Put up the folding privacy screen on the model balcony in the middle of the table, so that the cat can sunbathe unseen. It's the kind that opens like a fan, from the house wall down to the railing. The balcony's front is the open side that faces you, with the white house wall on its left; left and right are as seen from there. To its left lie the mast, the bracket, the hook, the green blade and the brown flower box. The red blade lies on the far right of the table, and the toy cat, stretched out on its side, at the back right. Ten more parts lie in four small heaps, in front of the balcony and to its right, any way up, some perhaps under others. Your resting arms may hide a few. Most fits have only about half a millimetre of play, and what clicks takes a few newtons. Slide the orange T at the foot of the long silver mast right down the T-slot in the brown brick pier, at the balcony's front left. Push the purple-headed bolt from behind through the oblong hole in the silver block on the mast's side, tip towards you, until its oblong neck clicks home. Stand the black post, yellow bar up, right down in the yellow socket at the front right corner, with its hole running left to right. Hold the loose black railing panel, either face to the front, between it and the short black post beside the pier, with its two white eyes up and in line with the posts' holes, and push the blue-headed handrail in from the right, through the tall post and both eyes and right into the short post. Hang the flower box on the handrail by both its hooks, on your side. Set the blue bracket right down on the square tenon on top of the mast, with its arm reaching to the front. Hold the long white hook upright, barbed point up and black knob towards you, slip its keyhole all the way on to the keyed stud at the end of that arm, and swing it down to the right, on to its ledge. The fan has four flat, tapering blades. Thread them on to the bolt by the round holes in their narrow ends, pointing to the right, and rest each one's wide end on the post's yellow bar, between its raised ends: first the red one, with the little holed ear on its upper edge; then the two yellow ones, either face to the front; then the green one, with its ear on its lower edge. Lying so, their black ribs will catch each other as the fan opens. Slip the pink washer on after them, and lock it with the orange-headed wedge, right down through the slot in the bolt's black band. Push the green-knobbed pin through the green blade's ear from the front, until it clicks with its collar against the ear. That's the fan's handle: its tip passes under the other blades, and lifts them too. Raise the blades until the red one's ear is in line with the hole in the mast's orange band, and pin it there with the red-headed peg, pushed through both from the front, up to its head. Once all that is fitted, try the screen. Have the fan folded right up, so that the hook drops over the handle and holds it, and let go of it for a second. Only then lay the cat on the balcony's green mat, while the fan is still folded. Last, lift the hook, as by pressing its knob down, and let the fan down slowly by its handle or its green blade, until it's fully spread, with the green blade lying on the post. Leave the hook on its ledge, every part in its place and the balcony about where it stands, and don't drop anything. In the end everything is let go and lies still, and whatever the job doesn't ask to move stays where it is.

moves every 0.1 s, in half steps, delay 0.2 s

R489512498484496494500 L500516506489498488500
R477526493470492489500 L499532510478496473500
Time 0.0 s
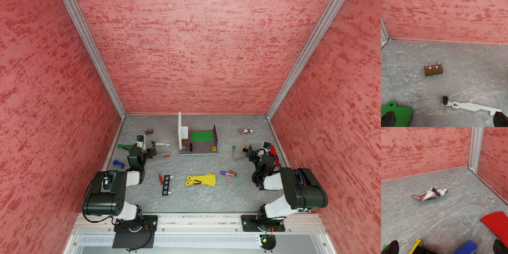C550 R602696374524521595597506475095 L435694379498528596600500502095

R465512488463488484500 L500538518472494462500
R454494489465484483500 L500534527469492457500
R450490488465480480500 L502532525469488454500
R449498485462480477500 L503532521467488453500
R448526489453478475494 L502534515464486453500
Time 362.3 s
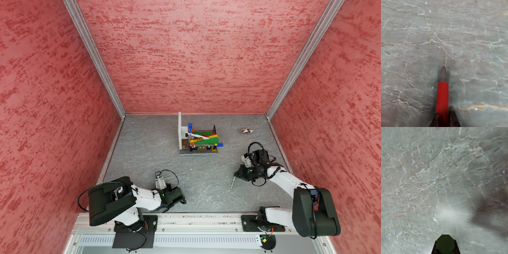C550 R564715338449582526584554493014 L459722331475558578595501530011

R485494556560456483490
R487492558561456482490
R488492559564458479490
R490492560564460479490
R491494559565460477490
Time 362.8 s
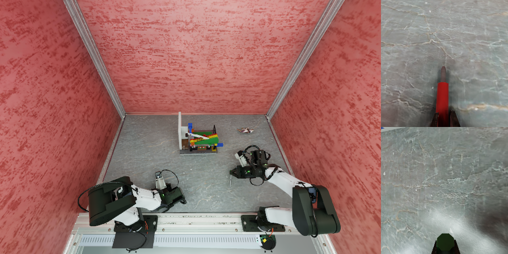C550 R558713341440575529580554526014 L459722331475558578595501530011

R493494557565462477490
R494494553566462476490
R492494549566462476490
R492494546566464476490
R490494542564464476490
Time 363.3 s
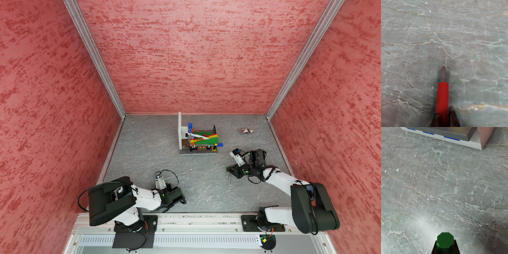C550 R553711346434567535571540558014 L459722331475558578595501530011

R488492538562466477490
R487492534561466479490
R485492529558466479490
R483492525557468481490
R482492521555468482490
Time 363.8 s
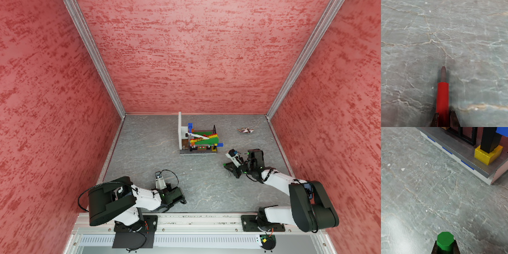C550 R549708350430559541556510582014 L459722331475558578595501530011

R480488517554468484490
R478486516554468486490
R474482515553468488490
R471476512555466489490
R470472511556466490490
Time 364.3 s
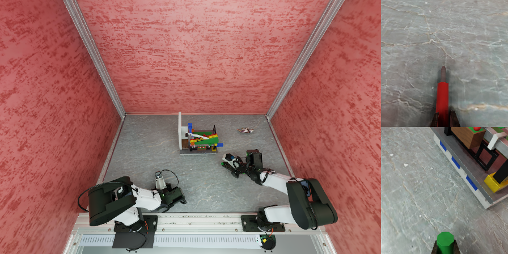C550 R547708351428554543542484589014 L459722331475558578595501530011

R467464511559464493490
R464458511561464494490
R462454510561464497490
R464454505561464497490
R463454503561464497490
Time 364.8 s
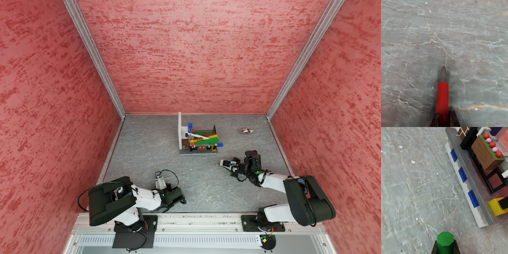C550 R543706351423548543521455587014 L459722331475558578595501530011

R465454501562464496490
R463454500564466497490
R464454498564466497490
R464454495564468497490
R466452497564468497490
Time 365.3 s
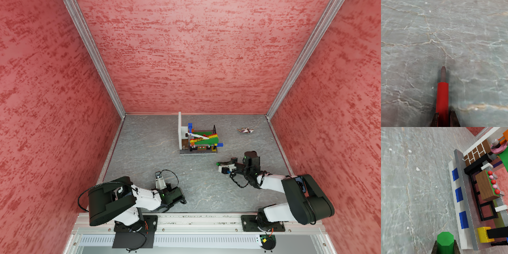C550 R539703350418540542505433574014 L459722331475558578595501530011

R468452494565468498490
R470454492564468497490
R470454489565470498490
R468452488565470498490
R469454487564470500490
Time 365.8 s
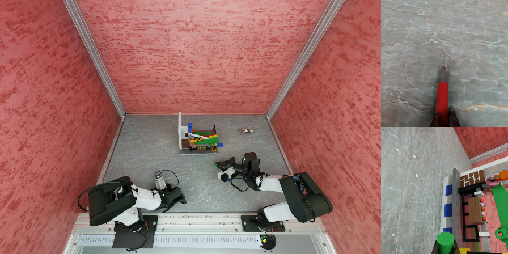C550 R535699348413532539491414549014 L459722331475558578595501530011

R472454486565472498490
R473458482561472500490
R473462479558472500490
R478466494546478503490
R484468510534486503490
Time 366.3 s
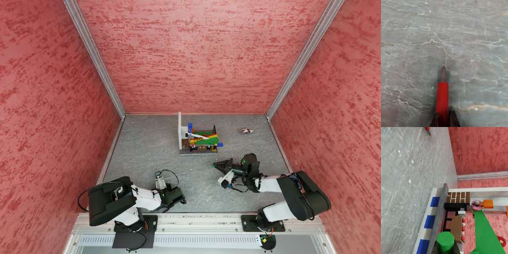C550 R531695345409524534482403519014 L459722331475558578595501530011

R487468518526490504490
R489466525523492504490
R489464530522494506490
R491468529519494506490
R492468530517496504490
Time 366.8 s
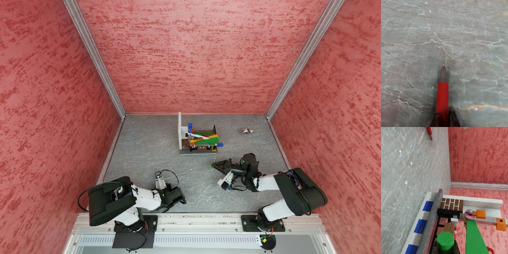C550 R529695345407521530480402507014 L459722331475558578595501530011

R493468526517496504490
R494468522516496506490
R495476514512496505490
R495476514512498505490
R495474514513498506490
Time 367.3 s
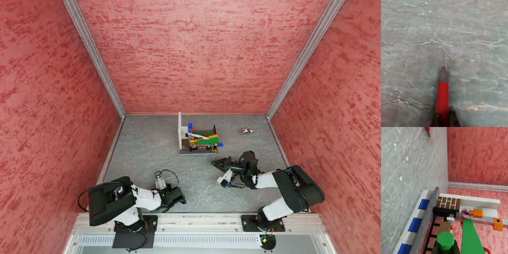C550 R529694347407520530480402504014 L459722331475558578595501530011

R495474514512498505490
R495476512512498505490
R498480509509498502490
R500490503
hold
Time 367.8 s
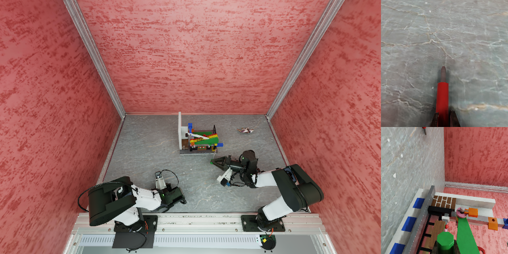C550 R528692349406517530482402500014 L459722331475558578595501530011

hold
hold
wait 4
R496520478484506494490
R490540457471512488490
R493542459471512488490
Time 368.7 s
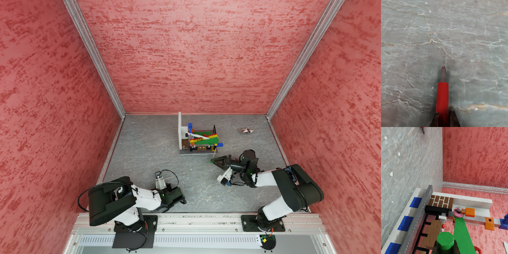C550 R528691349406517530482402498014 L459722331475558578595501530011

R490560451463514481490
R491572450459516474490
R489568448462512477490
R487570475461514469490
R483574504459516459490
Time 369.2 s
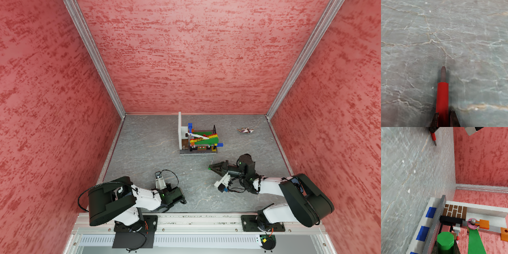C550 R525695340409528530474404511014 L459722331475558578595501530011

R477572520459516453490
R482572527458516450490
R494582516457516446490
R502584504456514443490
R507576495459512443490
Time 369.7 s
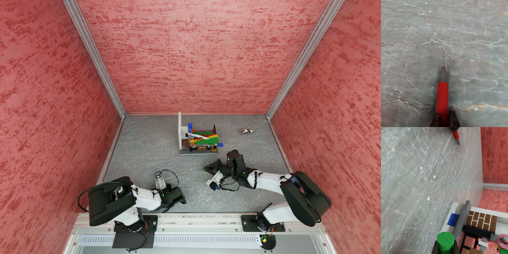C550 R519703343419552527456415530014 L459722331475558578595501530011

R512570492464510444490
R517564486464508444490
R523558480465506443490
R525552474468504443490
R529546470468502443490
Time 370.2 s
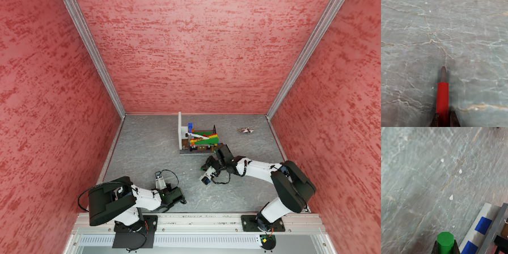C550 R516710346439577519436438546014 L459722331475558578595501530011

R536542462469500441490
R540538458470498437490
R545530452471494435490
R549526450471492435490
R541518459479492442490
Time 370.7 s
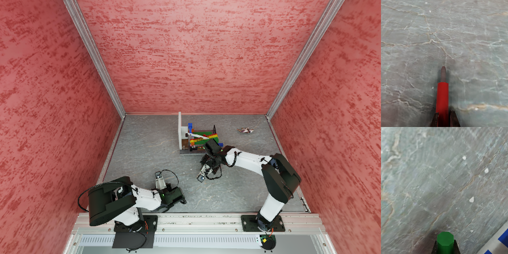C550 R517713345463593507422465553014 L459722331475558578595501530011

R529512470484492449490
R528528471486492458490
R528542471488494468490
R535552469488496474490
R529548472490498478490
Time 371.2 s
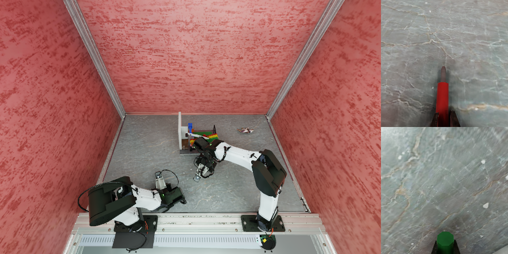C550 R517712344485599500415487551014 L459722331475558578595501530011

R525548471490496481490
R521542473490496484490
R521542473490498484490
R520542475492498485490
R520544475492498485490
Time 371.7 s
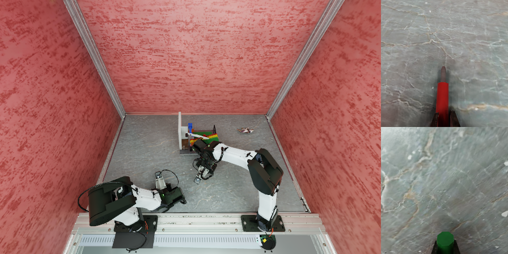C550 R519716343491600498414493551014 L459722331475558578595501530011

R520544475492498485490
R518538476491498486490
R517532478492498488490
R517528478492498488490
R517526478492498488490
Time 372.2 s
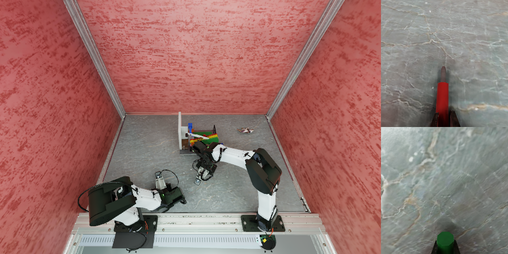C550 R520719342492600498414494551014 L459722331475558578595501530011

R517528478492498488490
R517526478492498488490
R517524480492498488490
R513514485495498490490
R509504492497500495490
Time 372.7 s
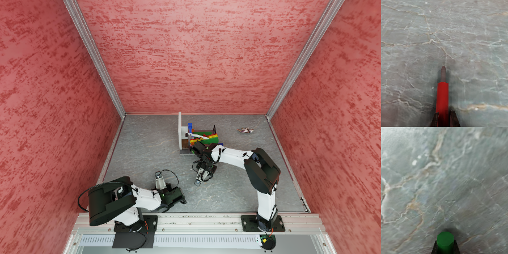C550 R520721341494600496413497550014 L459722331475558578595501530011

R507500495
R504500495
R501500498
hold
hold
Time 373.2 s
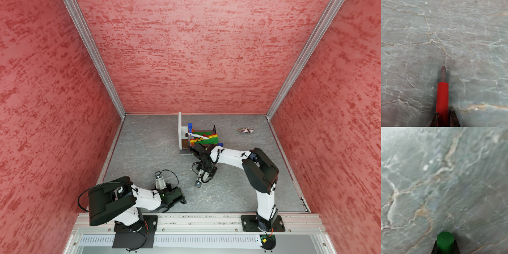C550 R522723339497600494413501550014 L459722331475558578595501530011

R501498498500500500514 L497480497495502506490
R501498498500500500512 L492462493492504512490
R505498494498500499510 L501434498487506512490
R509498492497500497500 L512416505484508510490
R510468504500506497500 L508426509474510515490
R511440515503514500500 L498446509463510521490
R506436521504516501500 L490474502466510524490
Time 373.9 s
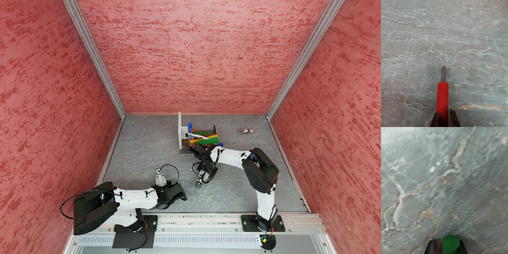C550 R523723338499600492413503550025 L461712331476561576596503527011

R493422518510522504500 L492480503460514521490
R488416511513530501500 L493480505455516522490
R490420505514542496500 L495466512451518516490
R492426503514548496500 L499458513450524512490
R496438502515554495500 L495456506449528506490
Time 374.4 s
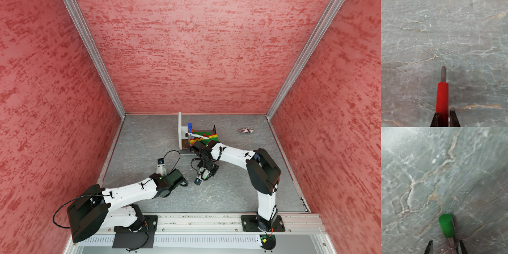C550 R523713339502600494421505561025 L459705334471576559596520521011

R499446504517556496500 L490456502448530505490
R496452507518558497500 L490452499449534498490
R495458509520558499500 L490446496450536494490
R498472506520554499500 L490436502462532488490
R499486504518548497500 L491434508472526486490
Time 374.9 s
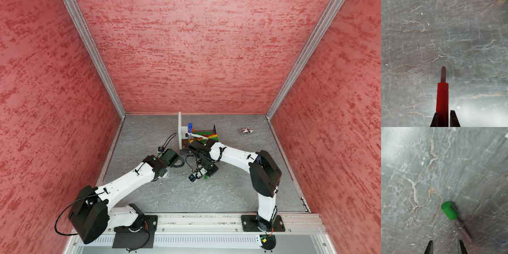C550 R524709338509600498441507581025 L456696337476589540597524505011

R500492503515542498500 L492440509482520487490
R500494503517544499500 L499462504488514489490
R499496504520548499500 L504480498492510493490
R496496507523552498500 L507490498495508496490
R492494509524554500500 L506488502
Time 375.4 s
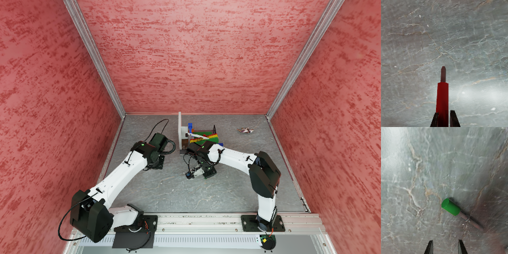C550 R524709337515599503468502595025 L453686339486595528598517491011

R494496510526556501500 L506486508
R494496510524556503500 L505486510
R495498509527556502500 L505488510
R495500509527556502500 L502492507
R496502507527556502500 L502496504
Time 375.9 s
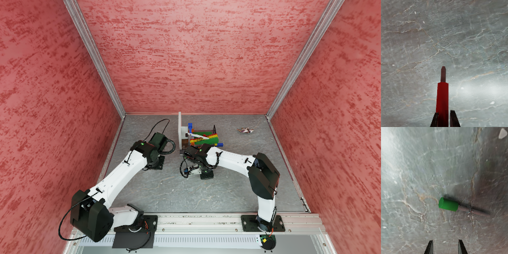C550 R524708336518598510496491599025 L454686339488596527598516489011

R495502509529556504500 L502498504
R496502510529556504505
R496504510530554505505
R496504510530554505500
R496502510532554506500
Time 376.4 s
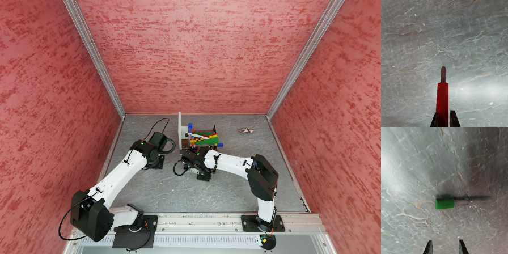C550 R524708336523596517527477593028 L454685339488595527598515489011

R495502512532554509500
R495500512532552509500
R495500512533552510500
R494500513536552510500
R492500512538550512500
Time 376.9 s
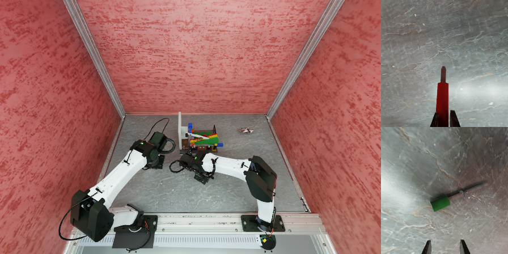C550 R524708335527593524554465576029 L454685339488595527598515489011

R494498513536550513500
R494498513538550514500
R492496515539550516500
R492496515539550516500
R491496513540548519500
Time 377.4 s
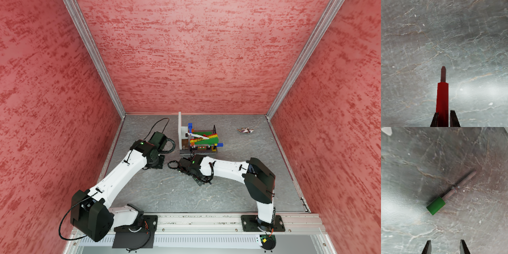C550 R524708334531589532576456548029 L454685339488595528598515489011

R492496515540548519500
R492494515541548520500
R490494515543546521505
R490492515543546521505
R490492515544544523500
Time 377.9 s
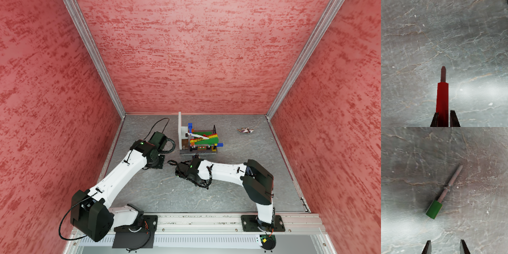C550 R523708333534585540589457516031 L454685339488595528598515489011

R490492515543544524500
R491490516544542525500
R491490516543542527500
R488490516543542527500
R487490515544540528500
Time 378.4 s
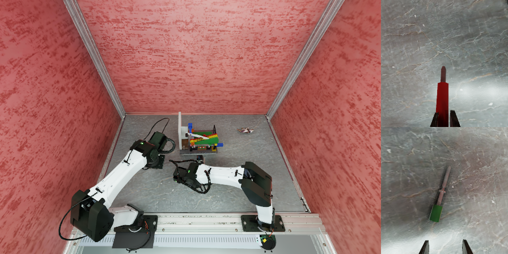C550 R522707333535581547594467488034 L454685339488595528598515489011

R487490515545540531500
R485486514545538531500
R487488512542534528500
R485488511539528526500
R489490512530518518500
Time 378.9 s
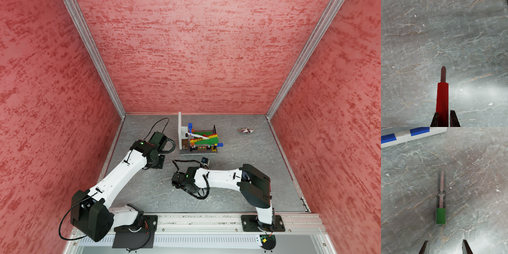C550 R521707332535576555591486461034 L454685339488595528598515489011

R492492515522512511500
R494492516516506506500
R494494516513502503500
R495494514511500502500
R495494514511500502500
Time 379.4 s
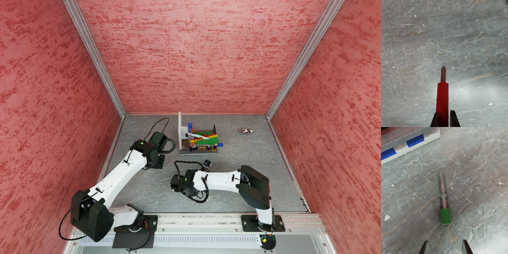C550 R520706332535573559587497451034 L454685339488595528598515489011

R495494512509500502500
R498496509
R498498506
hold
hold
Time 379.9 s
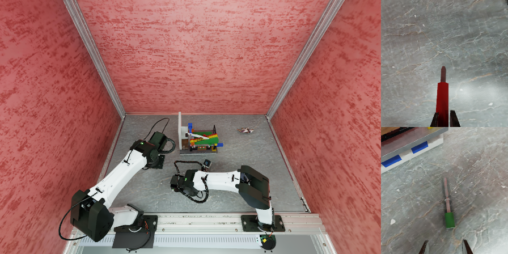C550 R519705333534570562587500451034 L454685339488595528598515489011

hold
hold
R495514509493492505500
R490528518489486509500
R504544520489482509500
R514542520489484512500
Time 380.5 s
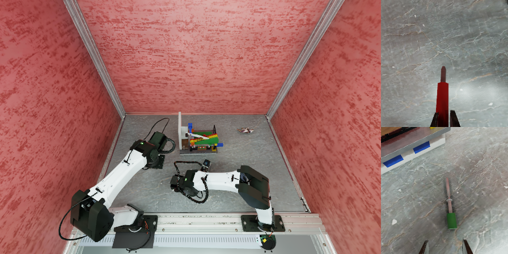C550 R519707334533570563588500453034 L454685339488595528598515489011

R505522512492486515500
R492514512494490516500
R485512511495494514500
R493514508495496509500
R495508503495498509500
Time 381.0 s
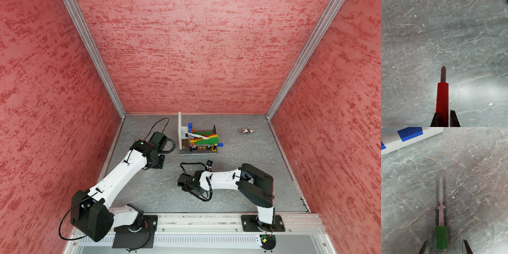C550 R524716337530573562591498458034 L454685339488595528598515489011

R492502501496498507500
R490500499495498506500
R493498499495498506500
R490498499495498506500
R489498501495498509500
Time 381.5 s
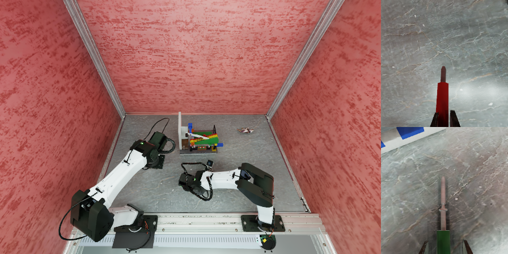C550 R524718338529573562591499459034 L454685339488595528598515489011

R490504502496498507500
R493508505498498506500
R496512505
R500516503
R502518504
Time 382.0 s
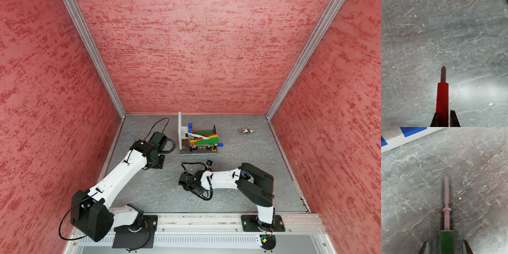C550 R524719338527574562592501460034 L454685339488595528598515489011

R505520504494500500500
R503516503
R500514500
R497510497
R498510496
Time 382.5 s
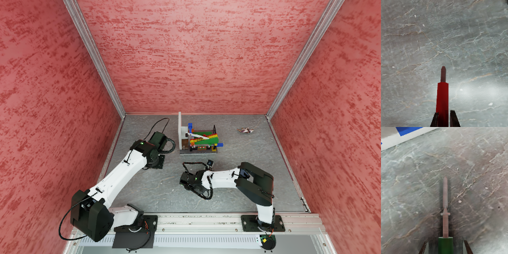C550 R524721339527574562591501459034 L454685339488595528598515489011

R498510496
R498508496496498502488
R500508497497500500488
R500504497497500500493
R500502500
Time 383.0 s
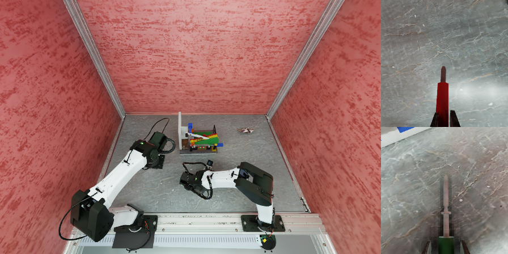C550 R524721339526575561592501460026 L454685339488595528598515489011

hold
hold
R499498502500500500478
R499498502500500500478
R499498502500500500487
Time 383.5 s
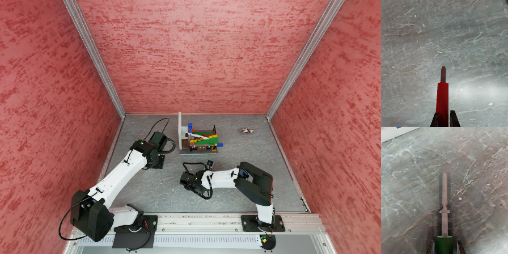C550 R524722339526575560592500460014 L454685339488595528598515489011

R499498502502500501487
R499498502502500501487
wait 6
R497472500498498499490
R496444499497496497490
R481414507499488507490
R468390515501482520490
R488400516500474527490
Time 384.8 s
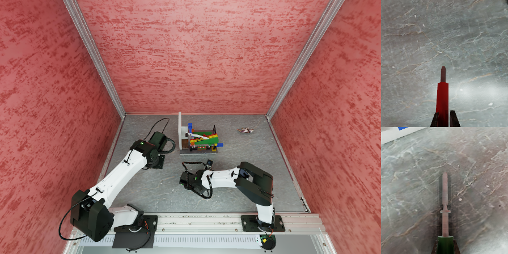C550 R524720339526576560592499461014 L454685339488595528598515489011

R509420514500468527490
R521440510503462527490
R514446512507458525490
R495440514515454529490
R488436516520454528490
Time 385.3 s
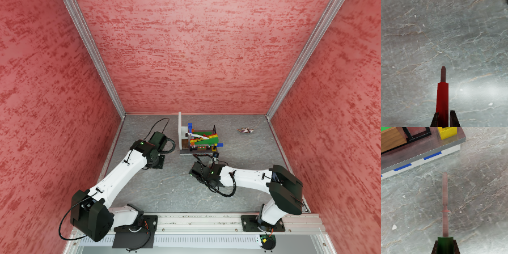C550 R528704342504577563596514476014 L454685339488595528598515489011

R491436513525456527490
R492438512527458526490
R487450518521468521490
R480460523515478516490
R474470527511486512490
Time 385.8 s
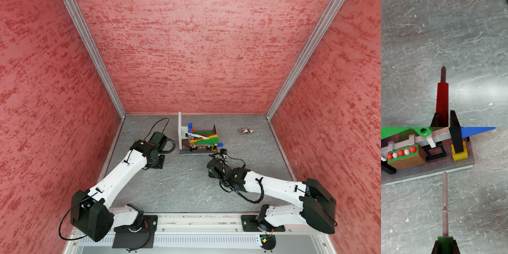C550 R532696343482570569596526498014 L454685339488595528598515489011

R477476523509490511490
R480480523508494509490
R483480522508496509490
R483482522505496510490
R481480518506496511490
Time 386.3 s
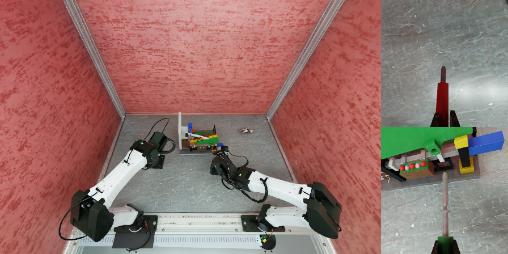C550 R532694347477567570596528504014 L454685339488595528598515489011

R478478513506496511490
R478476510506496511490
R479478509505496510490
R478478507505496510490
R479478509505496510490
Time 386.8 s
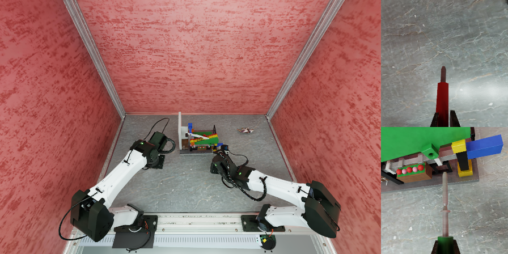C550 R533694349477567571596528504014 L454685339488595528598515489011

R481478507505496510490
R483482507503498508490
R490488505503498505490
R496494502
hold
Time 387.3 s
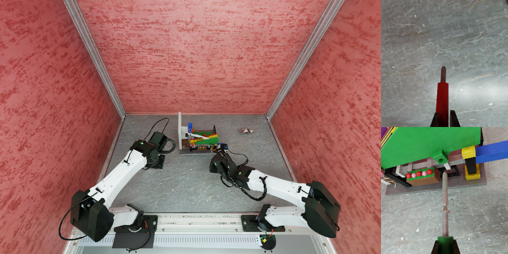C550 R530692350474565571595532506014 L454685339488595528598515489011

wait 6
R502500504
R502500510503498497490
R504500514
R501500517
R499502513
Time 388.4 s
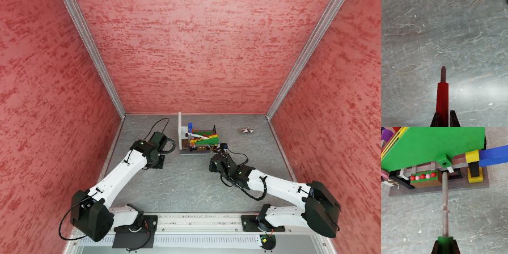C550 R530691350473564572594532507014 L454685339488595528598515489011

R499502507
R496500505
R496500505
R497500503
R497500503
